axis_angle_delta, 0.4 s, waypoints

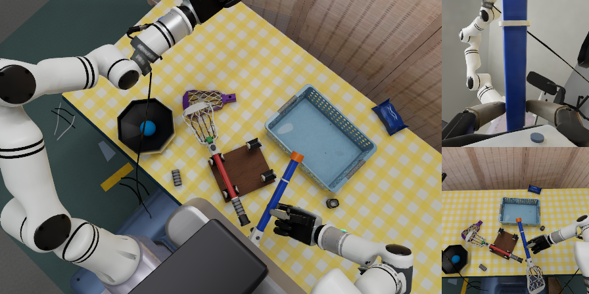R 331 -79 215, -33 90 28, 17 35 -92, 21, tips -10 78 127, -9 123 134, -15 89 80, -33 88 75, -52 93 72. L 600 282 541, 46 -56 69, 89 30 -35, 32, tips -7 73 129, -5 129 137, 5 90 80, 22 91 75, 41 97 72. Camera 210 -18 1110, 17 16 -97, 67 -74 0

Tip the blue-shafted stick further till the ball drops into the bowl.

right position: 0.0 -0.4 -0.1; rotation: -0.10 0.64 -0.76 6.3; gripper: 0.0; thumb: 0.0 0.0 0.0; index: 0.0 0.0 0.0; ring: 0.0 0.0 0.0
left position: 1.4 1.6 1.6; rotation: 0.41 -0.67 0.62 6.4; gripper: 3.8; thumb: 0.0 0.1 0.0; index: 0.0 -0.1 0.0
